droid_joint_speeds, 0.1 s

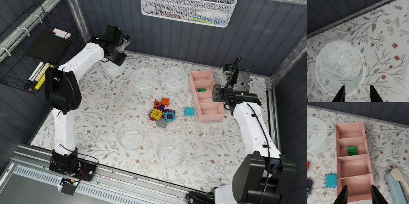R joints 7 89 73 -30 -3 -6, 433 -248 200, 67 13 -73, 22 -97 3, 35. L joints -6 124 112 -46 -8 15, 547 264 157, 55 8 -83, -26 -93 -26, 35. Camera -94 -89 864, 51 14 -85, 25 -97 0

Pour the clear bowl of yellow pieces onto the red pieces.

[0.00, 0.00, 0.00, 0.00, 0.00, 0.00, 0.62, -0.01, -0.04, -0.09, 0.08, -0.03, -0.01, 0.62]
